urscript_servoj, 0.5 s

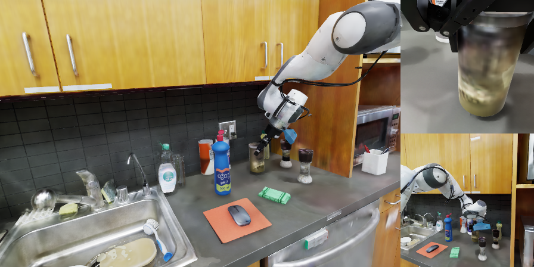R joints 5 34 -14 -101 61 147 -91, 741 -54 117, 45 32 -84, 58 -82 0, 73. Camera -21 575 441, 90 -38 -21, -40 -91 -8
servoj([0.0893, 0.5956, -0.2493, -1.7608, 1.0651, 2.5738, -1.5801])
rq_move(40)

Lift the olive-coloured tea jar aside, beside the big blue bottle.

servoj([0.1748, 0.5219, -0.1854, -1.8486, 1.0347, 2.5635, -1.6554])
rq_move(158)
